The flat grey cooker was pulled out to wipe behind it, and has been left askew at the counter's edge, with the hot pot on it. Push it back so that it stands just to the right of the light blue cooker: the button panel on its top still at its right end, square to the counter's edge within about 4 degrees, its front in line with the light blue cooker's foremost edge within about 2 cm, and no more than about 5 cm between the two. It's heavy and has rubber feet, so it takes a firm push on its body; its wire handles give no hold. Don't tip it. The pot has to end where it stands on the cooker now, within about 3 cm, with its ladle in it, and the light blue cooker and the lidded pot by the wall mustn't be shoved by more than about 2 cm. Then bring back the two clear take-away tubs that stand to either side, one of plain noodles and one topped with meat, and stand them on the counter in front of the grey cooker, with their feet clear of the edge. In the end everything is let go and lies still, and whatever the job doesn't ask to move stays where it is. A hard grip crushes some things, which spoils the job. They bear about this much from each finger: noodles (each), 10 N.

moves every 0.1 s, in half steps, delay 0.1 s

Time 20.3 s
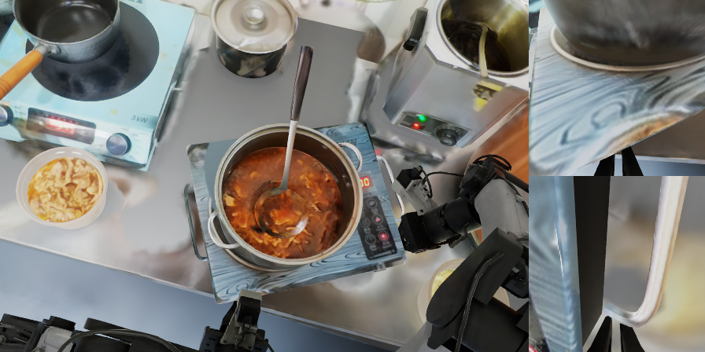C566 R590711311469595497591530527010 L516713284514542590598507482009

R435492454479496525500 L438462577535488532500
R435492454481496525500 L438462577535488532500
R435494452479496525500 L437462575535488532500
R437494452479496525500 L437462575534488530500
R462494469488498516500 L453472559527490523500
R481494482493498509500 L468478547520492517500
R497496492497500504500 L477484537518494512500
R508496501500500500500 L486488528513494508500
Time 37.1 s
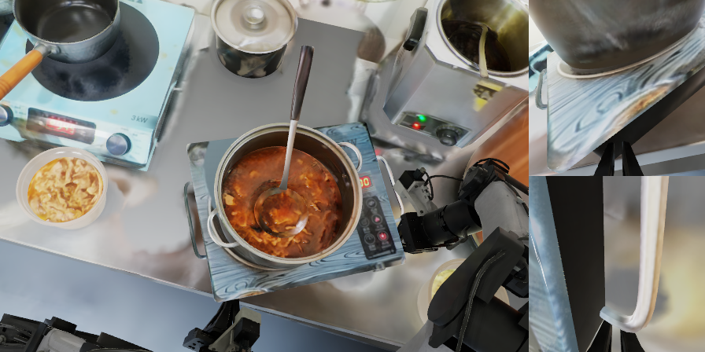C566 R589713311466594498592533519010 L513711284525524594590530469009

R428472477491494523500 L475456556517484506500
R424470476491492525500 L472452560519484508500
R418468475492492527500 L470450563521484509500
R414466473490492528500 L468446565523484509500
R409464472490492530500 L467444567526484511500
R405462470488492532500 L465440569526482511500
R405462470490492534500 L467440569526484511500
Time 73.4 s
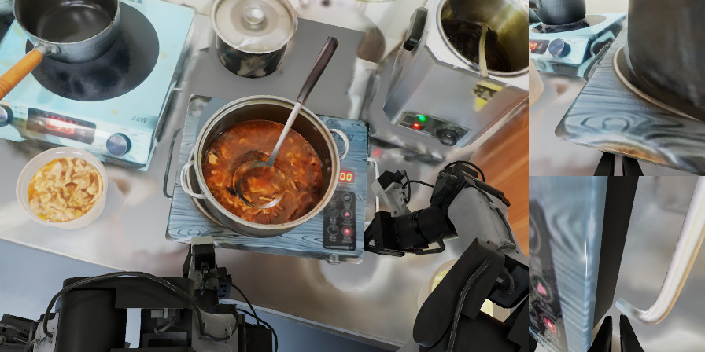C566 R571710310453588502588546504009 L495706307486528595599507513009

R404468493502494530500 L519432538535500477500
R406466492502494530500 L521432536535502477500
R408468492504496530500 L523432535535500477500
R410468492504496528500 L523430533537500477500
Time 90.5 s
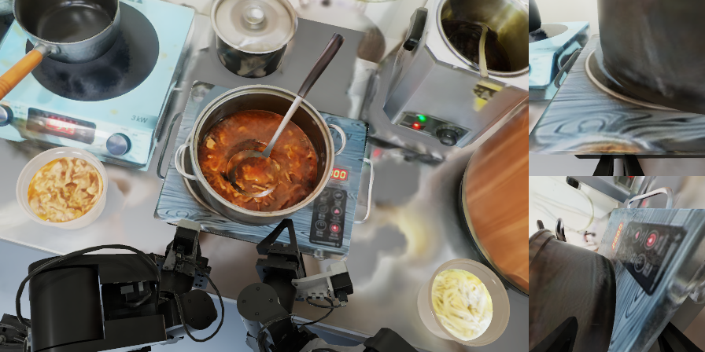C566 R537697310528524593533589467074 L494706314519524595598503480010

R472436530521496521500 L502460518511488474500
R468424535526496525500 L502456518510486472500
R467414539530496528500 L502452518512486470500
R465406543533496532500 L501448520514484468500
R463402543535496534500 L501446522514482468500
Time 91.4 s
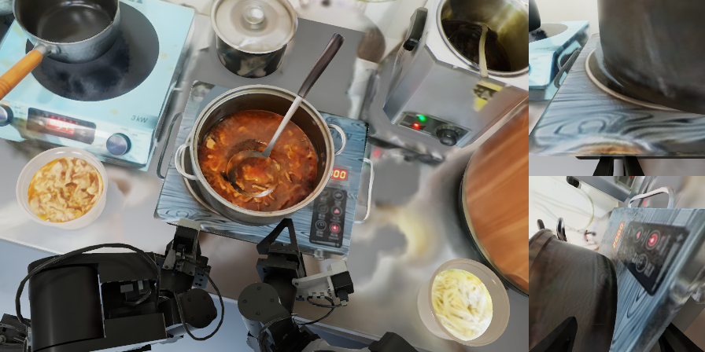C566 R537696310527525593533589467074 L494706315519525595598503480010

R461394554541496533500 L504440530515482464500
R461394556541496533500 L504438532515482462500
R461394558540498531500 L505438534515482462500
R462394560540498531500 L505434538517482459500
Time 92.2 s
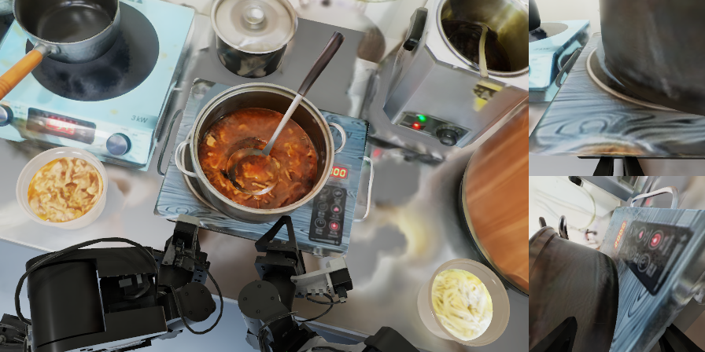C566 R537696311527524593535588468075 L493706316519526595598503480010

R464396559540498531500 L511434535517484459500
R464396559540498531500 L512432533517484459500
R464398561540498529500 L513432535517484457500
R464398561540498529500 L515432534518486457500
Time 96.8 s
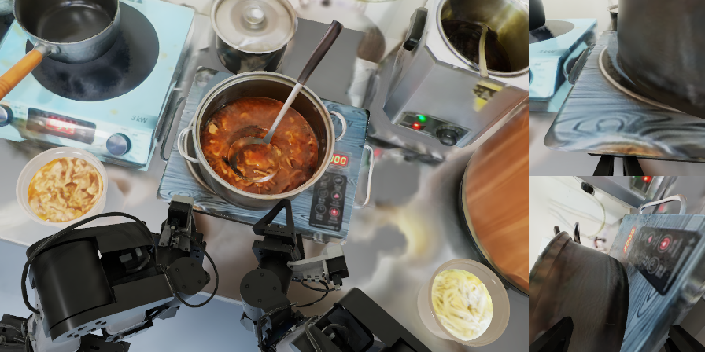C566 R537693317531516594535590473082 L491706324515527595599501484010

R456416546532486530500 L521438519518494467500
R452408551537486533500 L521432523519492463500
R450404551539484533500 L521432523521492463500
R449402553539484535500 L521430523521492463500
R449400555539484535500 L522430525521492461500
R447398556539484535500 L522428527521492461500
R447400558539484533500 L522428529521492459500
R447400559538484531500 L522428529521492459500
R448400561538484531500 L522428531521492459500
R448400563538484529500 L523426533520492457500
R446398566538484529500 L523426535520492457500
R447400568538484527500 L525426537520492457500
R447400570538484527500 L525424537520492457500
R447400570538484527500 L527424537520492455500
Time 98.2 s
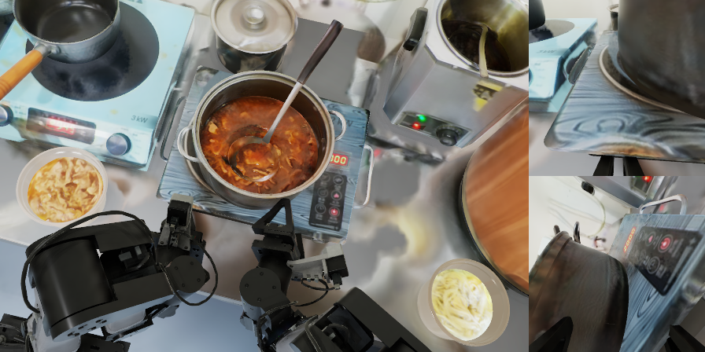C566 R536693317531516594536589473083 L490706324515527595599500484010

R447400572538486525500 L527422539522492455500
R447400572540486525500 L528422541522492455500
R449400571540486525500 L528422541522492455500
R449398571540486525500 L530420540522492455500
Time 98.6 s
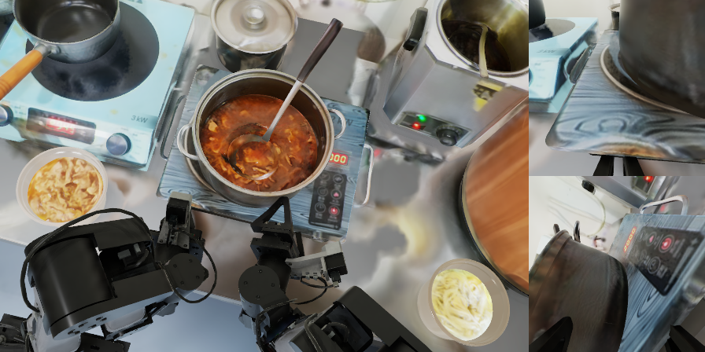C566 R536693318532516594538588472083 L490706325515527595599499484010

R449398571540486527500 L532420540522492455500
R449398573540486527500 L532420540522494453500
R449398573540486525500 L534418540522494453500
R451398573540486527500 L534418540522494453500
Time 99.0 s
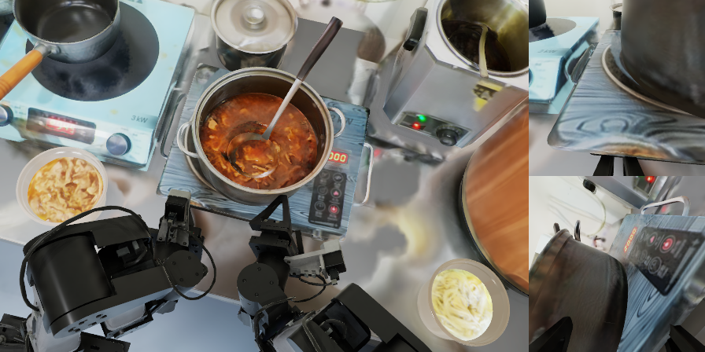C566 R536693319532516594539588472083 L490706326515528595599499485010

R452398577540486525500 L534418542524494452500
R452398575540486525500 L536416542524494452500
R452398575540486525500 L536416542524494450500
R452394581542486527500 L538416541524496450500
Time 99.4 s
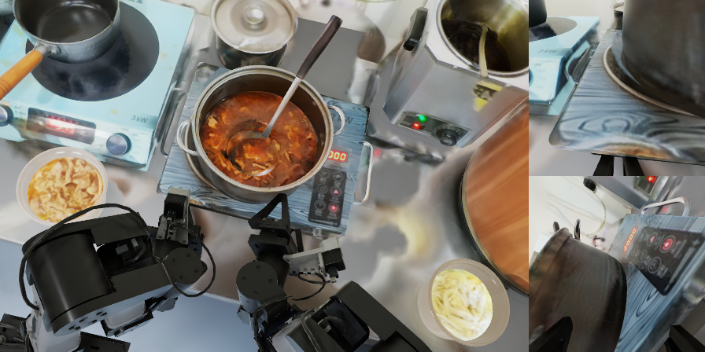C566 R536693320532516593540587471083 L490707327515528595599498485010

R452398579540486525500 L538414543524496450500
R452398577540486525500 L538414543524496450500
R454398575540484525500 L540414541524496450500
R454398575540484525500 L540412541524496450500
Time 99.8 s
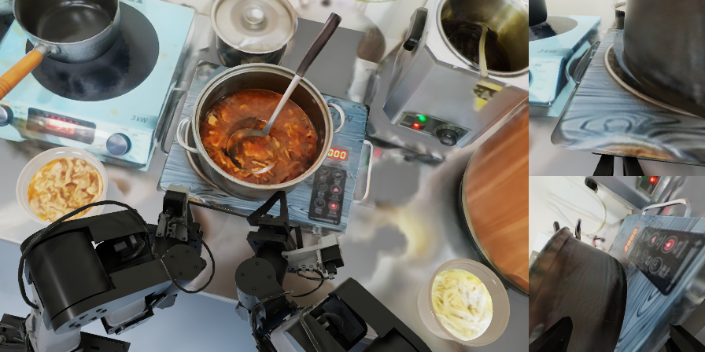C566 R535694321533516593542586470083 L489707328514528595599497486010

R454398577540486525500 L540412541524496450500
R454398577540486525500 L540412543523496448500
R454396581542486527500 L542412543525498448500
R454398581542486525500 L542410545525498448500
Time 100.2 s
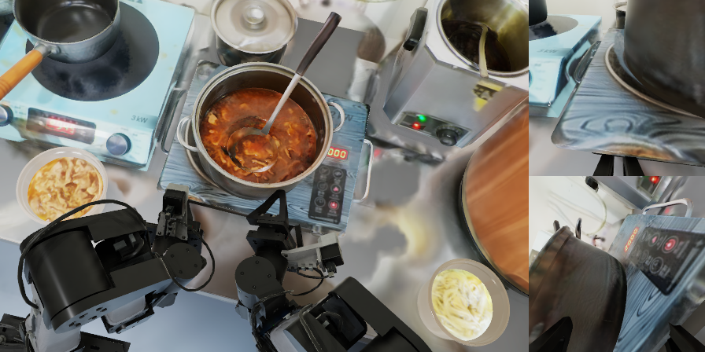C566 R536694321533516593543585470083 L489707328514528595599496486010

R453396583542486527500 L544412541525498448500
R450400579540486525500 L544412543525498448500
R450400577542482527500 L543412539526498450500
R455406571538484525500 L539414537524498450500
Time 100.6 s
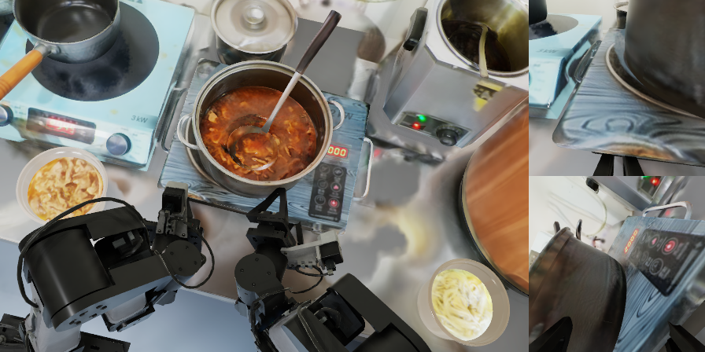C566 R536694322534515593544584470083 L489707329514528595599495487010

R458412566538486525500 L537418535524498452500
R460414564536486525500 L537420533524500452500
R460414564536486525500 L537420533524500452500
R458416564536486525500 L537420533524500452500
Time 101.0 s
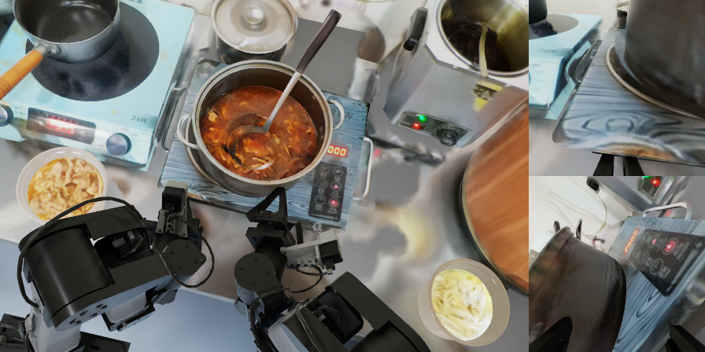C566 R536694322534515593544584470083 L489707329514528595599495487010

R456420562536486525500 L537420533524498454500
R456422562536486525500 L537420533524498454500
R454426561536486525500 L538422531524498454500
R454430561536486525500 L540424529524498454500
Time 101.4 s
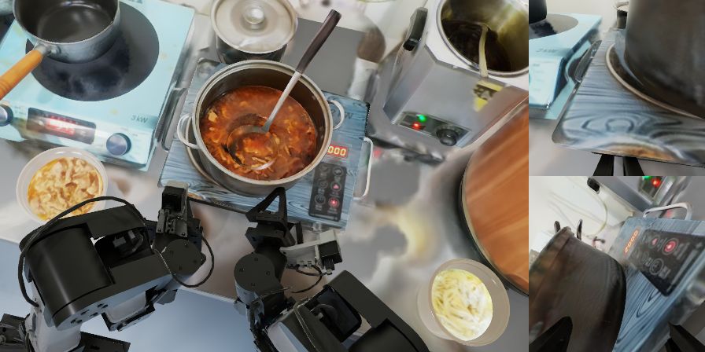C566 R536694322534514593545584470083 L489707329514528595599495487010

R452432561536486525500 L544426528524498454500
R449436559534484528500 L546430526524498454500
R447440559532482528500 L548432524522500455500
R447444559532482528500 L549434522522500455500
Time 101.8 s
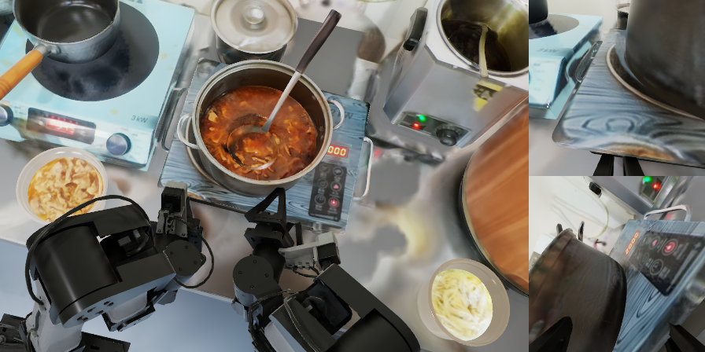C566 R536694322536512592545585471083 L489707329514527595599494487010

R445446558530482526500 L551436521522500457500
R443448558530480526500 L553438519521502459500
R443448558528478527500 L553438519521502459500
R443448558527476525500 L551438519519504459500
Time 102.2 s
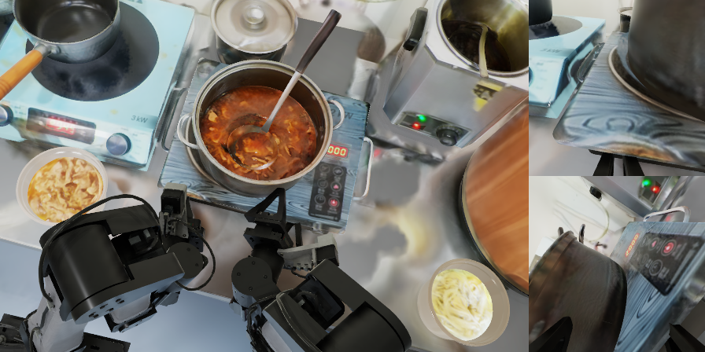C566 R536693322538510592544585472083 L489707329512525596599493489010

R443448558526476525500 L551438521519506459500
R443448558526476525500 L551438521519506459500
R443448558526476525500 L553438519519506459500
R443448558526476525500 L553438519519506459500
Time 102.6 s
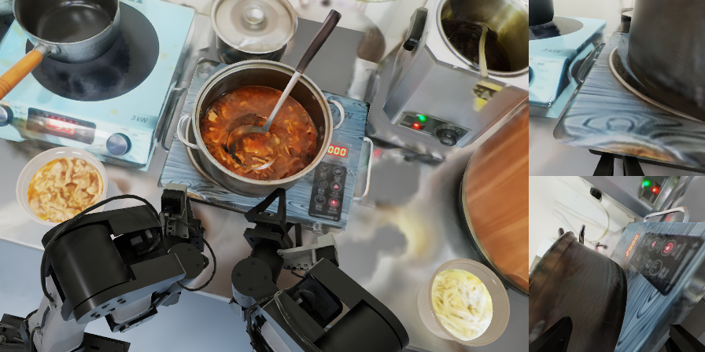C566 R536693322538510592544585472083 L489707329512525596599493490010

R448446563526476525500 L548428528519506459500
R451446569527476525500 L547418534519506459500
R453440571527476525500 L545416536519506459500
R453434573528476527500 L543412539519506459500
R454432575528476527500 L543410539520506457500
R454432575527476525500 L544408541522504455500
R454430575527476525500 L544408541524502454500
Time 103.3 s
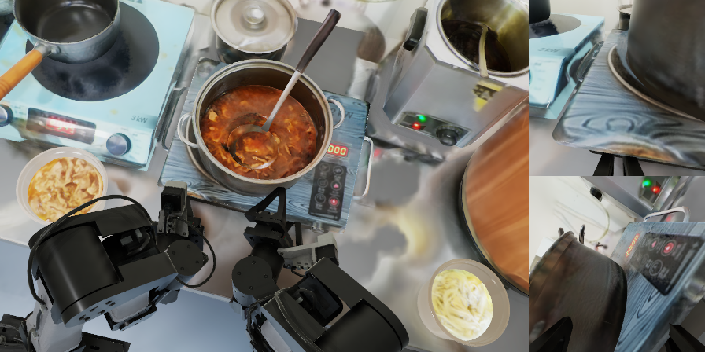C566 R536693323538510592544585472083 L489707330513527595599493489010

R454430575529476524500 L544406541524502454500
R452428581529476524500 L546406542524502454500
R452430579529476522500 L546406544524502452500
R453426587529476524500 L546404544526502452500
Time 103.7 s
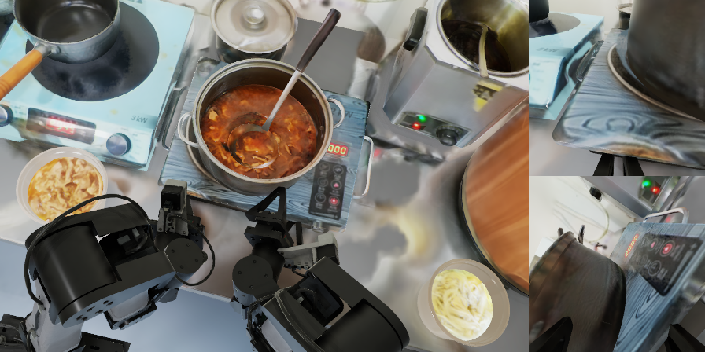C566 R536694323538510592544585472083 L489707330513528595599493488010

R451428583529476522500 L549404546526502450500
R448422592531474524500 L549404546526502450500
R445422590531476524500 L549402548526502450500
R448428576531476522500 L546404544526502450500
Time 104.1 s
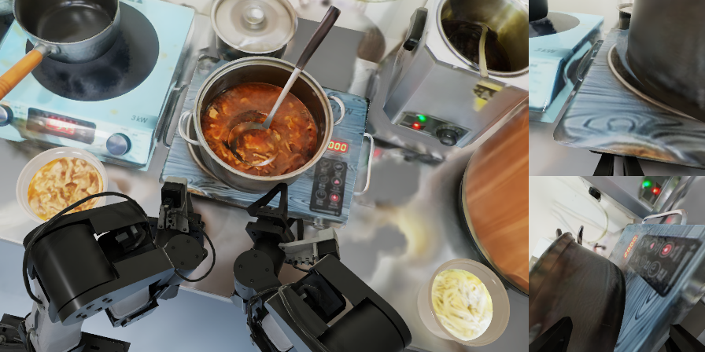C566 R537694325539511591545584471083 L490707332514528595599491488010

R448428576531476522500 L548402542526502450500
R448426578531476520500 L548402544526502450500
R448426580531476520500 L549400546525502448500
R448426580531476520500 L549400546527502448500
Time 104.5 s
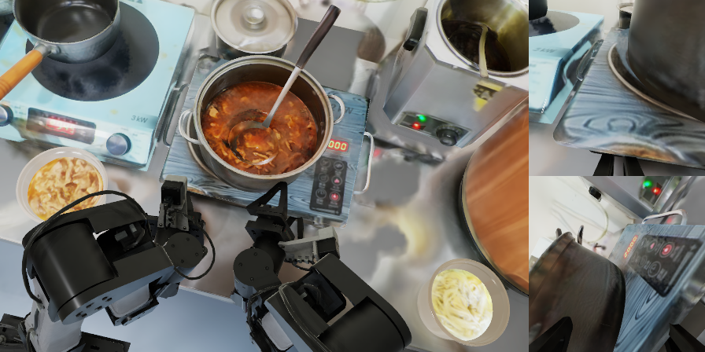C566 R537694325539511591545584470083 L490707332514528595599491489010

R449426584531474520500 L549400546527502448500
R448426582531476518500 L549400548527502448500
R448428582531476520500 L549400548527502448500
R448426580531476520500 L549398546527502448500
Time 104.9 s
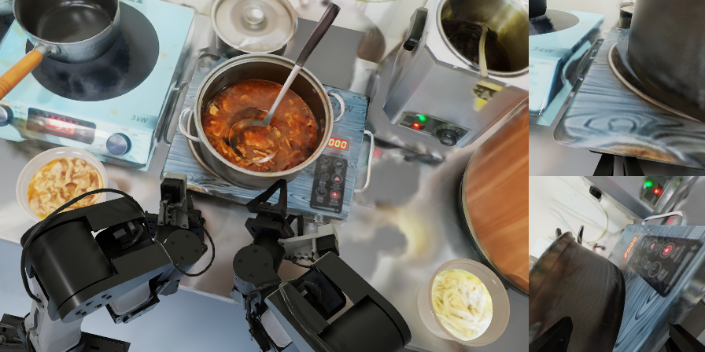C566 R537694326540511591546583470083 L490707333514529595599489489010

R448426580531476520500 L549398546527502448500
R450428579531476520500 L549398546527502448500
R450428579531476520500 L549398546529502448500
R450428579531476520500 L549396546530502450500
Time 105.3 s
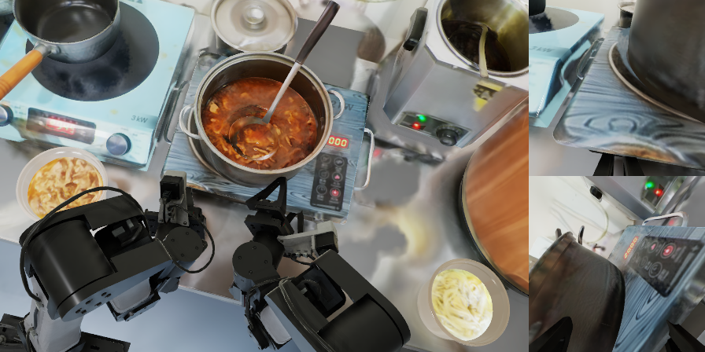C566 R537694327540511591547583469083 L490707334514529595599487489010

R450426579531474520500 L549396546530502450500
R451426583531474520500 L549396546529502448500
R450426581529476520500 L549396548529502448500
R451426583531476520500 L549396550529502448500
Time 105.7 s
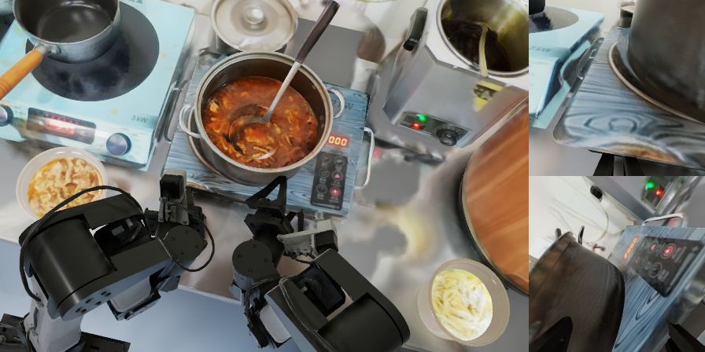C566 R537694328541511591548582469083 L490707334514529595598486489010

R450426581531474520500 L549394548529502448500
R451424583531476520500 L549394550529502448500
R451424583531474520500 L549394550531502447500
R449422588533474522500 L549394550531502447500
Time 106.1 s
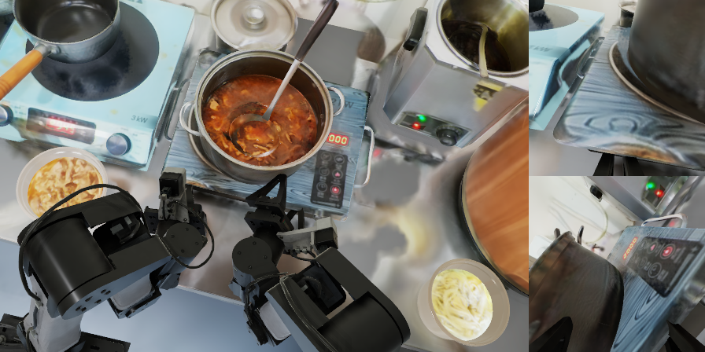C566 R537694328541511591548582468083 L490707335515529594598485489010

R451422583531476520500 L547394550531502447500
R452436581527476519500 L546410540526502454500
R452456565518478514500 L544428530519504461500
R457476544512480511500 L543446517516506468500
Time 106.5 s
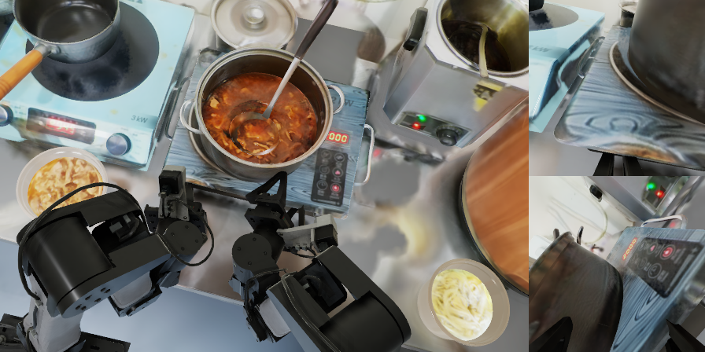C566 R537694329542511590549581467083 L490707336515529594598484490010

R460490536507482507500 L540460509510508472500
R463500527503482504500 L539470503509508477500
R464508521498484502500 L538478497505510479500
R464516517496484501500 L535486493506508483500
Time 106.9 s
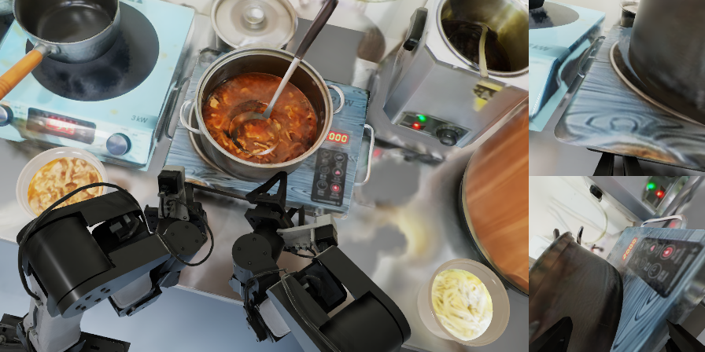C566 R537694329542511590549581467083 L491707336515529594598482490010

R465520511494486499500 L535490489504510485500
R471526506494488499500 L533498488502510488500
R472530500492488497500 L528504486499510490500
R477530497489492495500 L526512482497510492500
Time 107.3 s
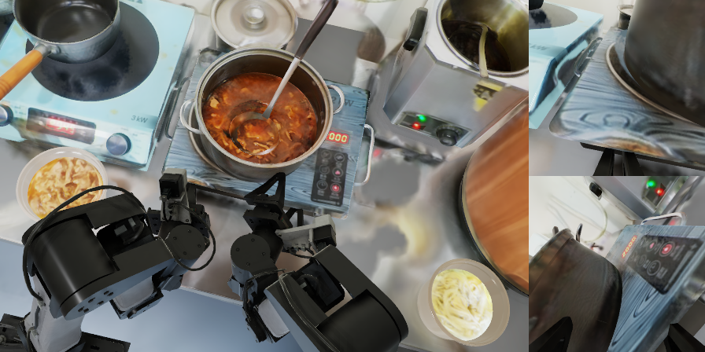C566 R536695329541512591550580467083 L492706334516527595598480490010

R481526492489494495500 L523518479495512495500
R483528492489494493500 L521520479496512497500
R489524493491496495500 L518522483494510499500
R491524495493498495500 L516526484492510501500
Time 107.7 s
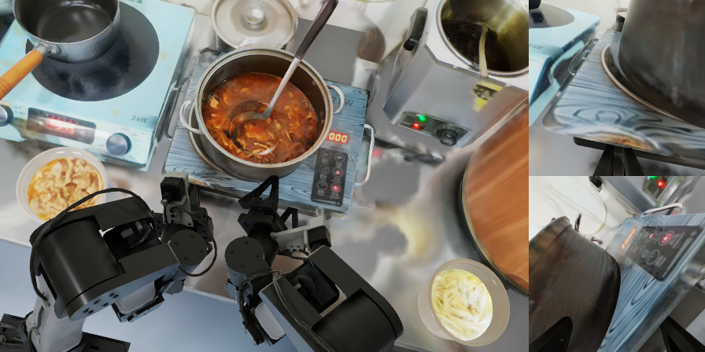C566 R534696328539514591551579467083 L494705333517525595597478489010

R495524495493498495500 L514526484492510501500
R493522495493498495500 L514526486492510503500
R500500500500500500500 L500500500500500500500
R500500500
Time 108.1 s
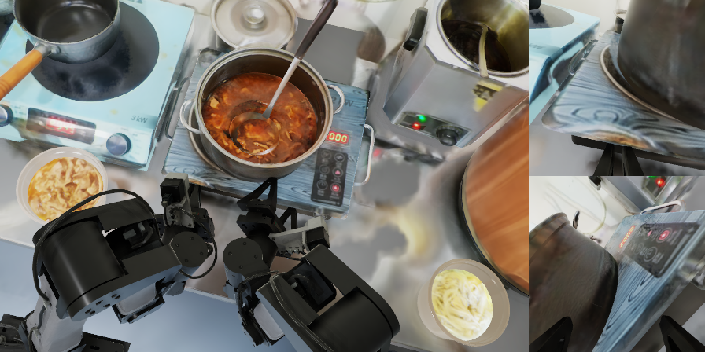C566 R534697328539514591551579466083 L494705333516525596597477489010

hold
L511504494498506500500
L513506494498508500500
L514506496498508498500
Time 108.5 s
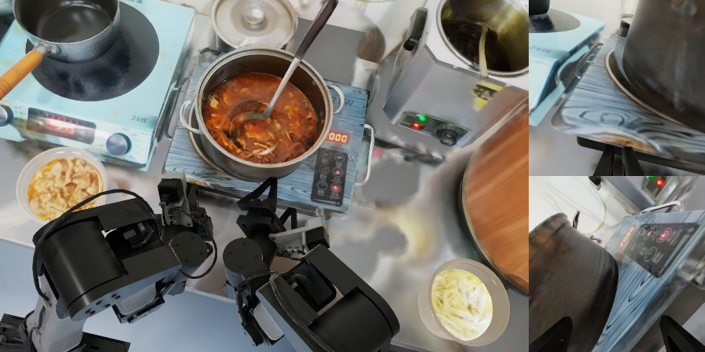C566 R534697328539514591551579466083 L493704333514524596597477491010

L512506496496508501500
L510508497496508501500
L510508497496506501500
L506506497
